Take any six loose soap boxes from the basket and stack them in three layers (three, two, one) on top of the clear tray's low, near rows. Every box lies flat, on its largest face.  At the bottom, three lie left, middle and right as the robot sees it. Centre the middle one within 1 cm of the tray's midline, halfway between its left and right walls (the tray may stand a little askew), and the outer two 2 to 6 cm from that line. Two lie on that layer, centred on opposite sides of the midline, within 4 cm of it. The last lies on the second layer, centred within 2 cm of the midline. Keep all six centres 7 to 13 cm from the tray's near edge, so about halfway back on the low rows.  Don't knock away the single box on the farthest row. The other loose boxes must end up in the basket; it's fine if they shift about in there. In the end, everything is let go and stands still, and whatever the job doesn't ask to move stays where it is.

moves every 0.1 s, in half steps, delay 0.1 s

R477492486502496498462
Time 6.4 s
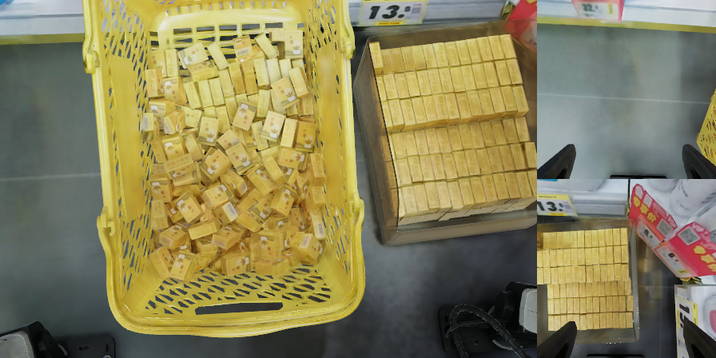C574 R597674334497589545600499508094 L402675319496589545600500508094

R454484473502492494462
R418464464508482495481
R401446455514480495500
R395436455516480497500
R396430461518482497500
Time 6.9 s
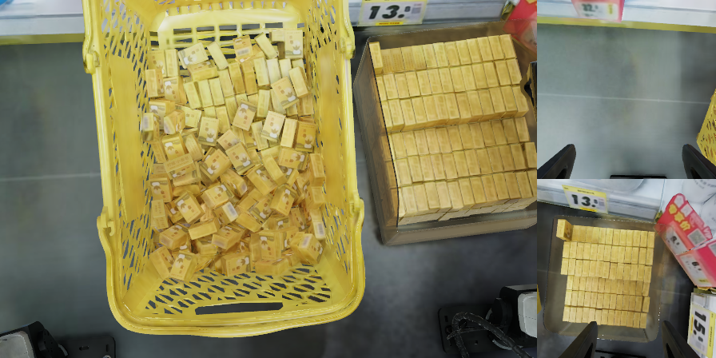C574 R582671331491588547597496524057 L402675319496589545600500508094

R400430461520484495500
R402432461518486495500
R402440465518488495500
R402446469520490495500
R398458467522492494500
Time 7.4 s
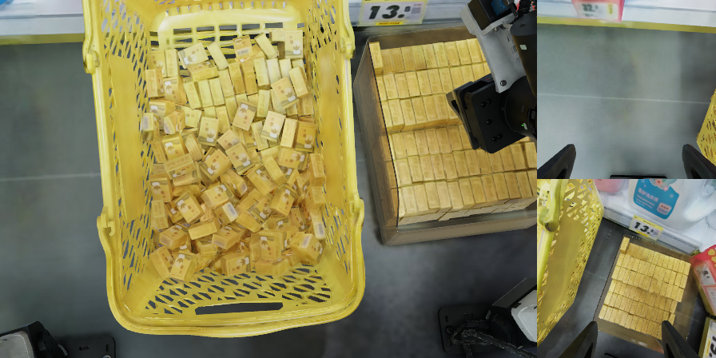C574 R554657323479581555588491547057 L402675319496589545600500508094

R396460469524494496500
R388468472526496500500
R383472478530496504500
R381486478530496504500
R377490478530496506500
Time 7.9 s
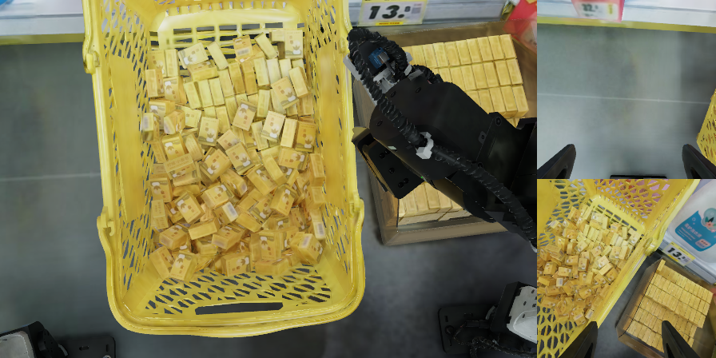C574 R527654313472575559578482560057 L402675319496589545600500508094

R375500479528492504500
R373508477526490502500
R373520481522488502500
R371530483518486499500
R384550502513482491500
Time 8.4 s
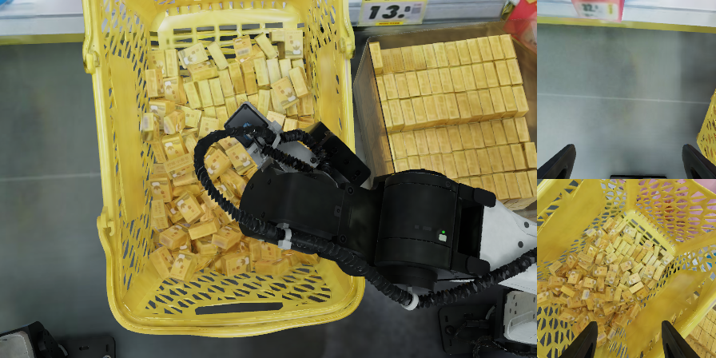C574 R501662305468571562568472568057 L402675319496589545600500508094

R397564517509478483500
R435572546502476474500
R464576564492474469500
R506576587483476463500
R530582590475474458500
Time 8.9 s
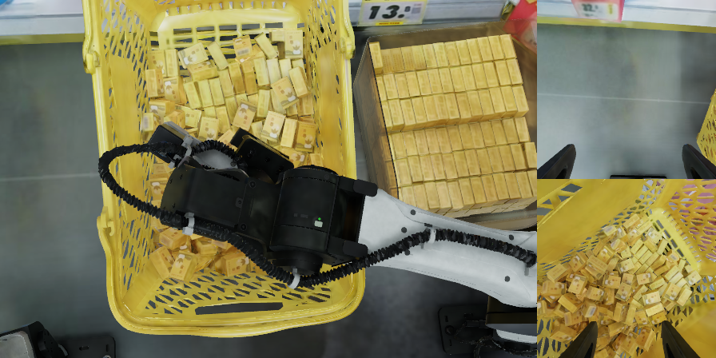C574 R488679311473577558554462575057 L402675319496589545600500508094

R532582586475472462500
R531578580474472466500
R509570567479474479500
R492566556487478489500
R484556533490482495500
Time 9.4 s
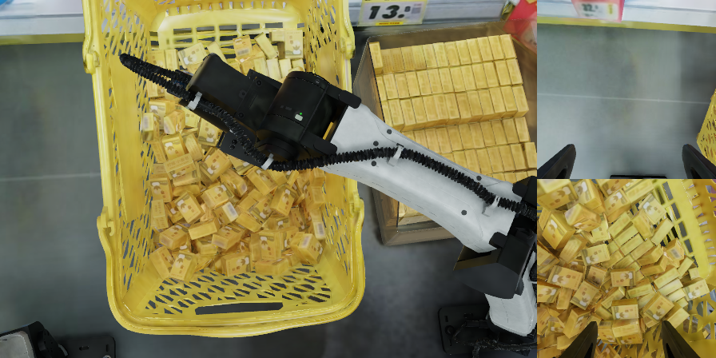C574 R495695331486588545540464584057 L402675319496589545600500508094

R483550521494486498500
R489542507494490496500
R498534500494492494500
R500524500494494494500
R500518500496496496500
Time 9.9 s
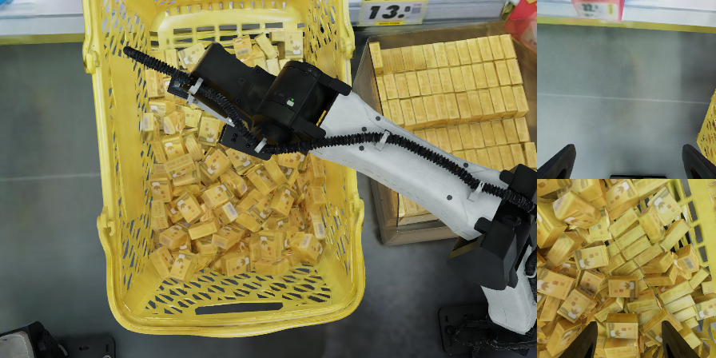C574 R494701334485590541534466587057 L402675319496589545600500508094

R500516502
R500516502
R500516502
R500516502
R500514502
R498514502
R498514502
R500512502
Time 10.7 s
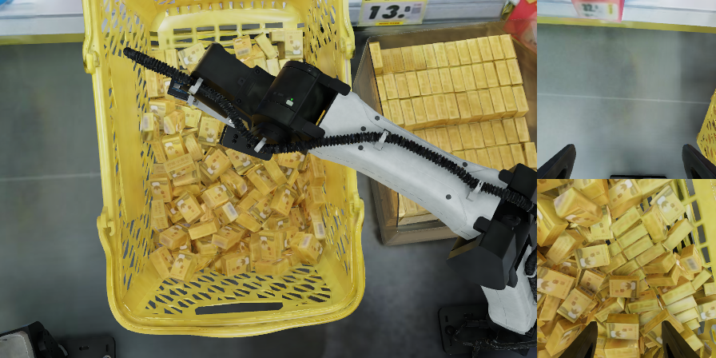C574 R494701334486590540533466588057 L402675319496589545600500508094

R500510500
R500508500
R500506500
R498504502
hold
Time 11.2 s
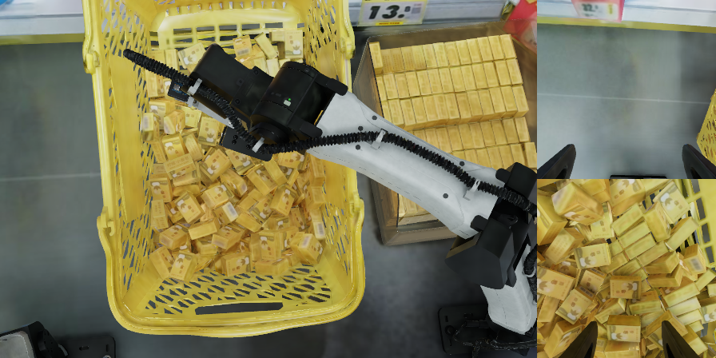C574 R495702334486591540533466588057 L402675319496589545600500508094

hold
hold
hold
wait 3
R500496500
R500496500
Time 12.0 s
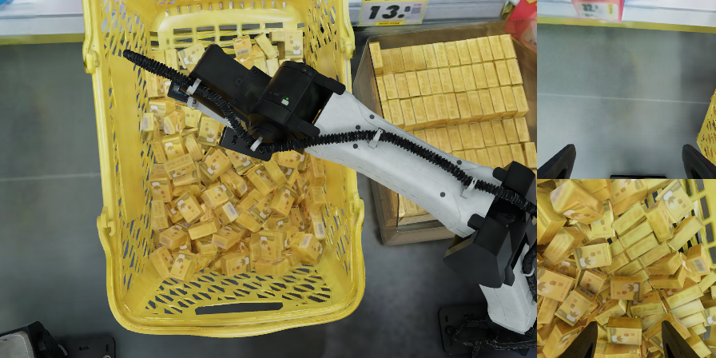C574 R494703334487591539532467589057 L402675319496589545600500508094

R497504508501488490500
R495510514503476480500
R484520525505472480500
R482530527507472482500
R494542524503480484500
R501550520503486486500
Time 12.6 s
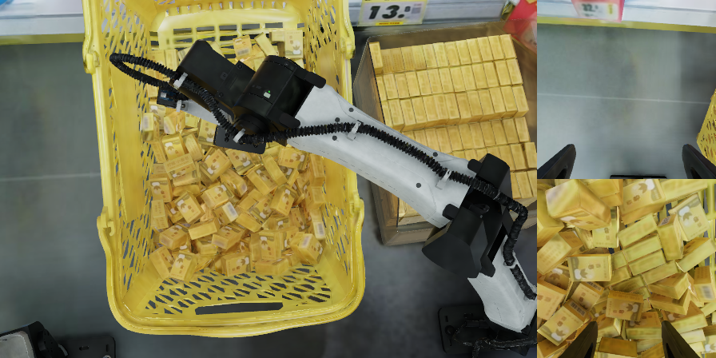C574 R491709337489592538518464592057 L402675319496589545600500508094

R503544518503492490500
R505542512501496492500
R503528508500498494500
R504516504
R506510502
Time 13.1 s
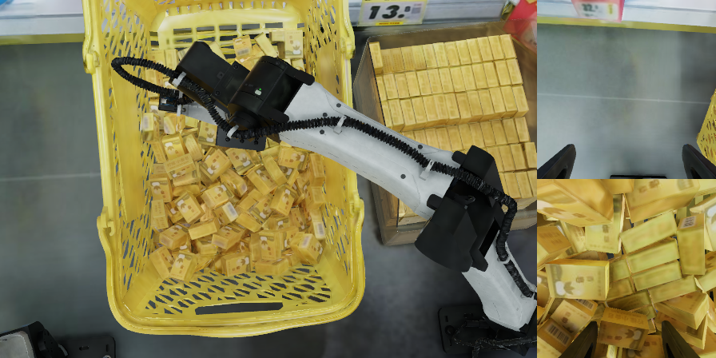C574 R491715340491592538512463592057 L402675319496589545600500508094

R506508500
R508510497
R513510493498500494500
R513508493498500494500
R510502495
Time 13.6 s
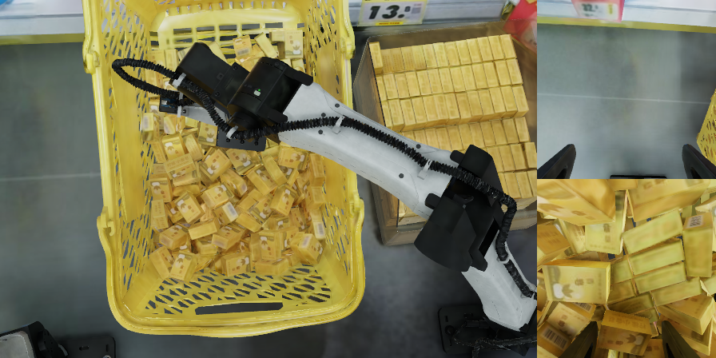C574 R491716340491592538511463592057 L402675319496589545600500508094

R510502495
R510502495
R510502495
R510502495
R508500495
R508500497
R508498497
R508500497
R508498497
R508498497
R508498497
R508500497
R508498497
R508498497
R504498498500500498495
R502496500500500500495
R502496500500500500492
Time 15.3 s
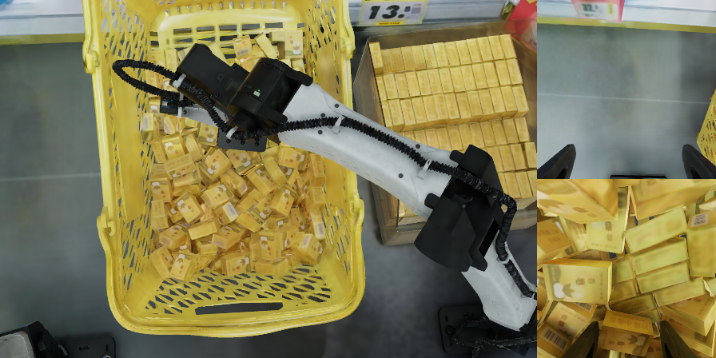C574 R491717340492592537511464593053 L402675319496589545600500508094

R502496498500500500492
R502496498500500500492
R502496500500500500492
R502496500500500500492
R502496500502500500492
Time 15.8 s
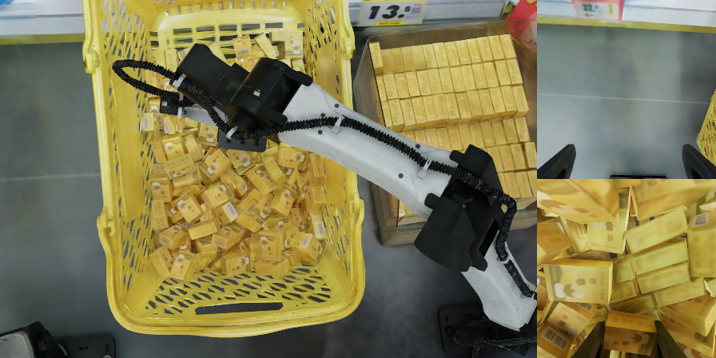C574 R491717340492593537511464593043 L402675319496589545600500508094

R502496500502500500495
R502496500502500500506
hold
R502496500
R502496500
R502496500
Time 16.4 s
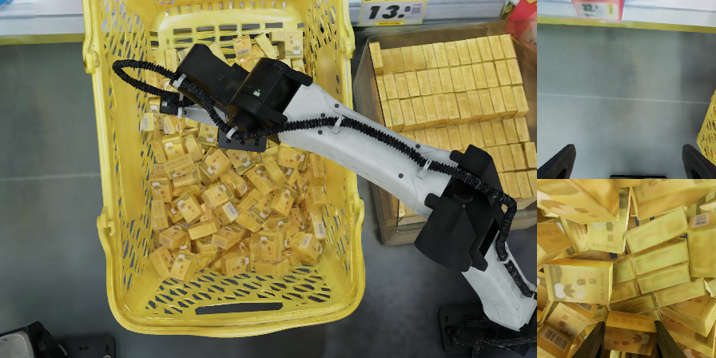C574 R491717340491592537511464593043 L402675319496589545600500508094

hold
R509472491502502498500
R515446481504504496500
R518420467506502498500
R521394459508502501500
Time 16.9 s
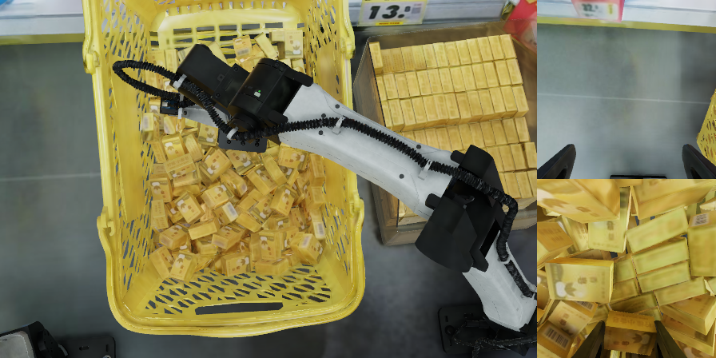C574 R492716339492592537510464593043 L402675319496589545600500508094

R530378436508498503500
R540364417508496507500
R549356403509494509500
R547358401513492513500
R549374401513492513500
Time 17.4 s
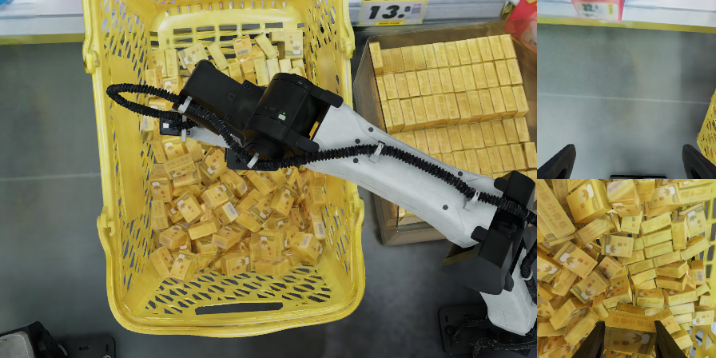C574 R495697326487591540505460592043 L402675319496589545600500508094

R551386403513490513500
R552384409513490517500
R554374414513490521500
R568376418511488521500
R580380421509484519500
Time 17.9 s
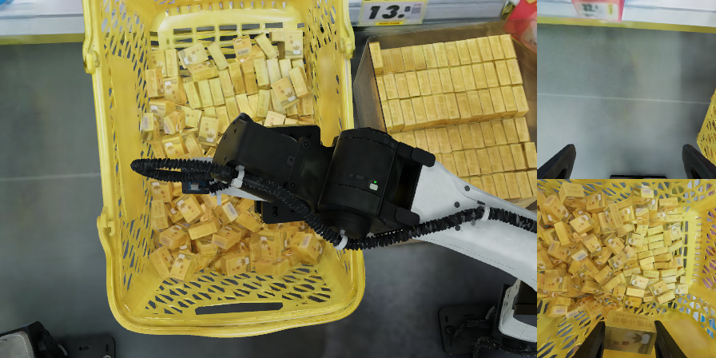C574 R501676307473586544497454589043 L402675319496589545600500508094

R602396441501486518500
R619414456495486514500
R632438477489486511500
R637466493484486505500
R632502509480484499500
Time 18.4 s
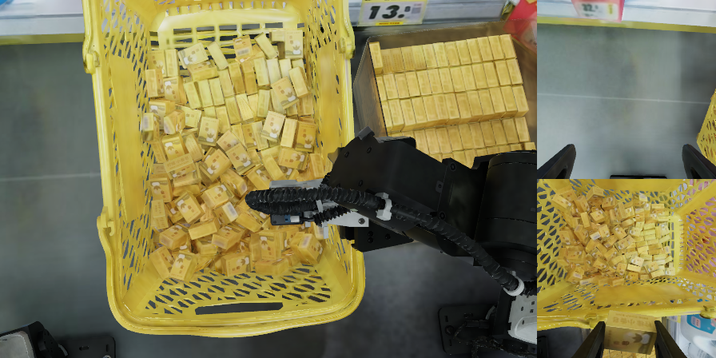C574 R522659299461582542495453588043 L402675319496589545600500508094

R618522510478480498500
R602548509476476494500
R588558506478472496500
R574570507478470494500
R565576513478470494500
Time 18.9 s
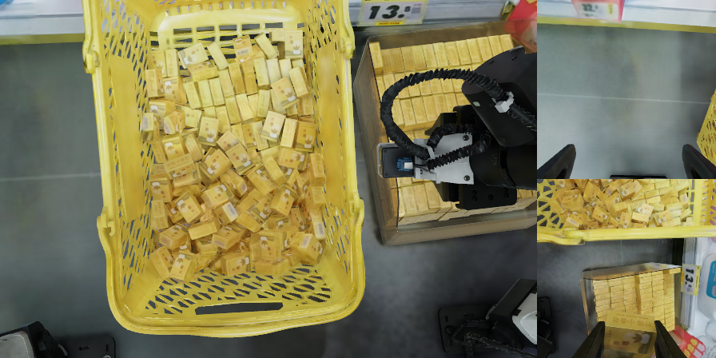C574 R549669307468590530494466594043 L402675319496589545600500508094

R555578522480468495500
R552582532482468493500
R547584539481468491500
R545590549477470488500
R541594551475474488500
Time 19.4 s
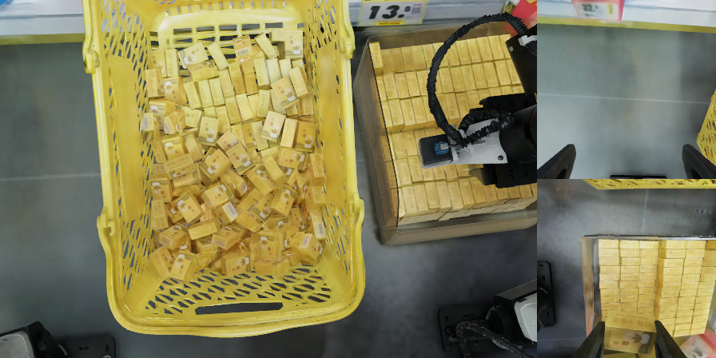C574 R566689314479597511483485597043 L402675319496589545600500508094

R539594547477476488500
R528584534483480491500
R522578528489484491500
R515562519494490496500
R509550515498494498500
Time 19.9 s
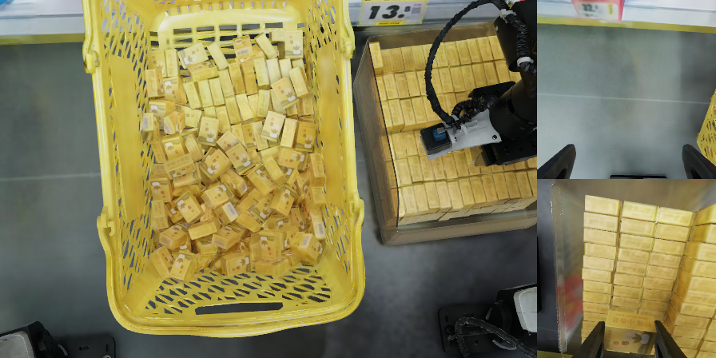C574 R573708321486599494472502596043 L402675319496589545600500509094

R503526510
R500510506
R500502504
hold
hold
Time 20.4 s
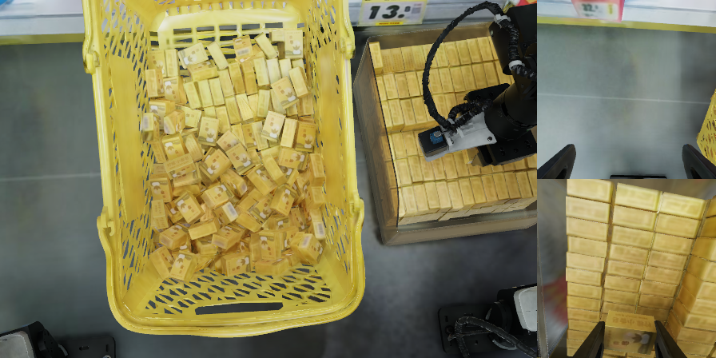C574 R574713323487599496470500595043 L402675319496589545600500509094

R500500496
R500500494
R500500494
R500498494
R500498494
R500500494
R500498494
R500498494
R493506491500502502500
R485512489506502504500
R485524489506502504500
R486520493508504505500
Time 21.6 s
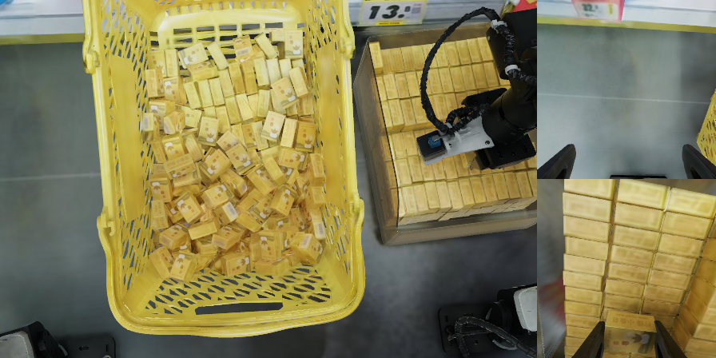C574 R574716322487599495470501595043 L402675319496589545600500509094

R488512499506504504500
R490506499504504504500
R490498501504504504500
R490494499504504504500
R490492497502504504523
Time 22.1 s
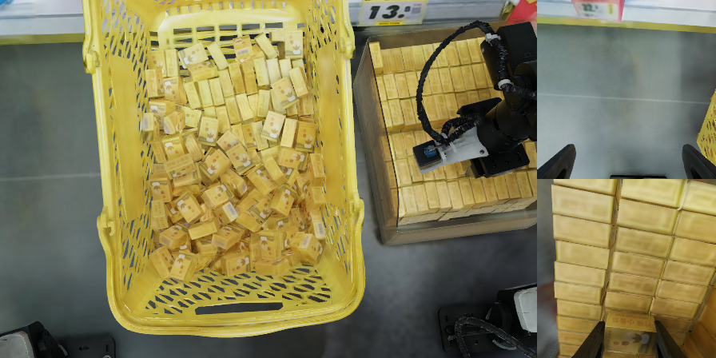C574 R574720321487599496470500595042 L402675319496589545600500509094

R490492497502504504523
R494492498502504502513
R498494498
R498494498
R498492498
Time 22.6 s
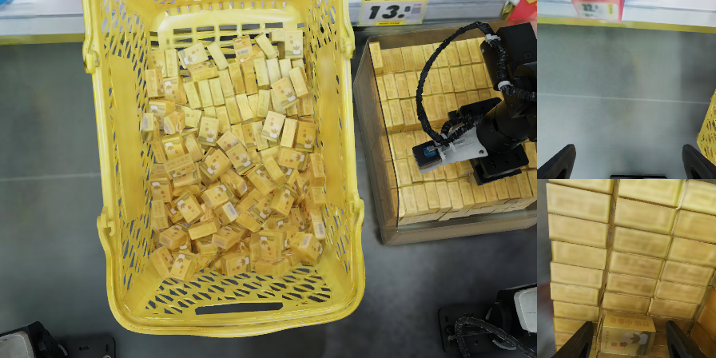C574 R574721322487599497470499595064 L402675319496589545600500509094

R496490496
R496490496
R496490496
R496490496
R496490496
R496490496
R496490496
R496492496
R496492496
R498494496
R498496496
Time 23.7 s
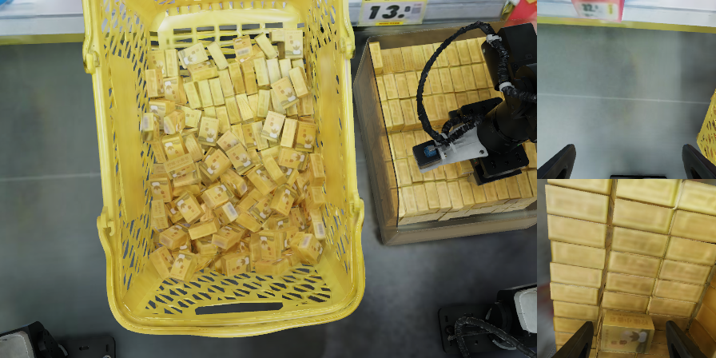C574 R574720322486599498471498596064 L402675319496589545600500509094

R498496496
R496496496
R498496496
R498496496
R498496496
R498496496
R498496496
R498496496
R495460488496500502500
R491424479494498504500
R478386470499500510495
R465368455503500516495
R451372430507498521492
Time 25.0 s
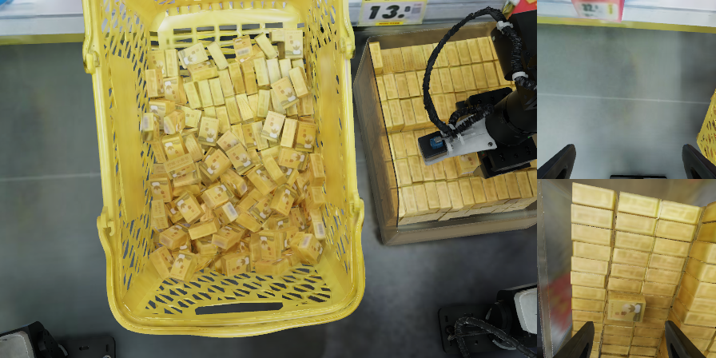C574 R573709321485599500471495596061 L402675319496589545600500509094

R443380420508498523492
R438390418512498523492
R435396423516500523492
R432400435519502521493
R432402445521504519500
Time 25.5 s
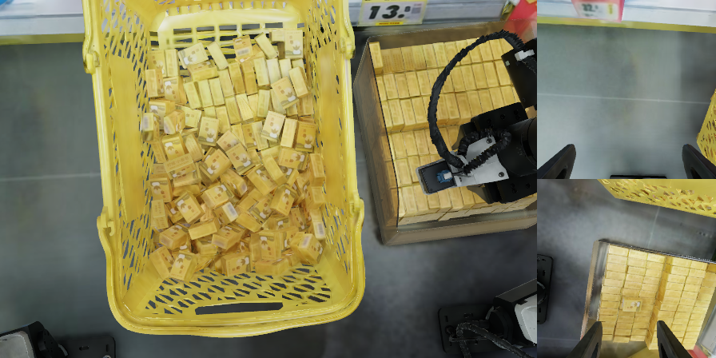C574 R561685307472595513467478592047 L402675319496589545600500509094

R418404462519506519500
R411408478519508517500
R390410492519510521500
R369414507520512525500
R355438506520514523500
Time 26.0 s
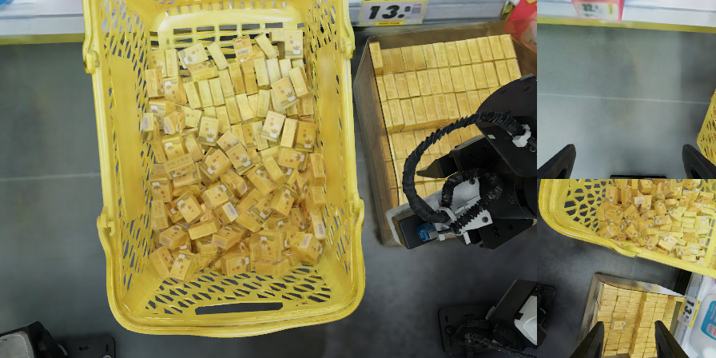C574 R543665294457588520464463586045 L402675319496589545600500509094

R346454501524516526500
R342484493526516526500
R338502489526518528500
R336514489528520530500
R331524486528518532500
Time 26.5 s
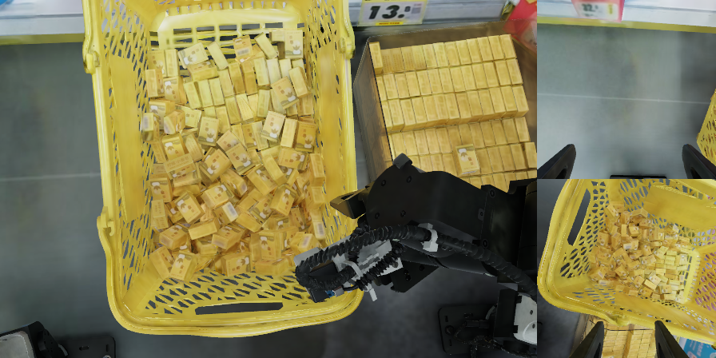C574 R518663285450582526464452580045 L402675319496589545600500509094

R327530484524516534500
R325534482522512536500
R332546496514508529500
R341562507509504521500
R380572548496500506500
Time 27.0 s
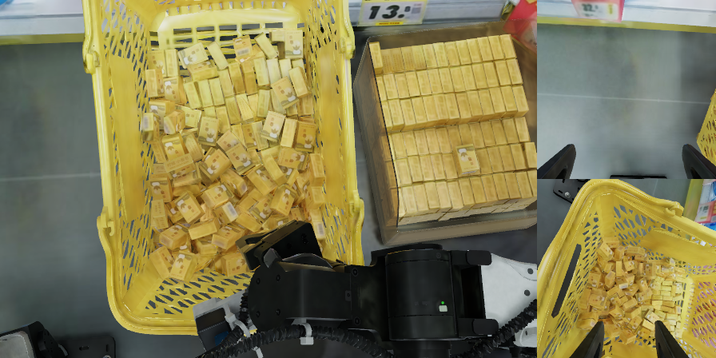C574 R493675278445576534468443576045 L402675319496589545600500509094

R416580578485494491500
R456572609473488484500
R474560610467480484500
R491548600461474483500
R504546590457468481500
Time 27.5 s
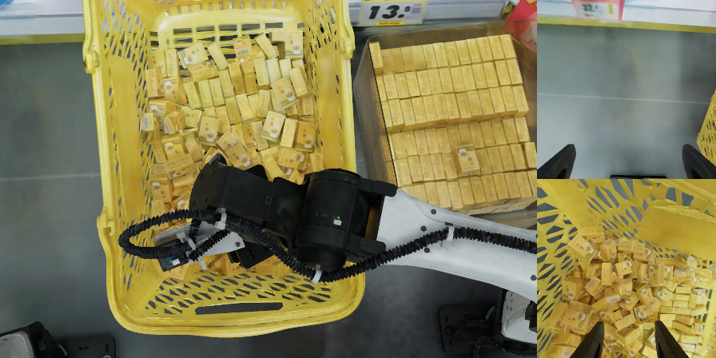C574 R486690298455586524465459584045 L402675319496589545600500509094

R510556585455466479500
R519566579453464477500
R506576561461466481500
R493580542469468488500
R481576513478474494500
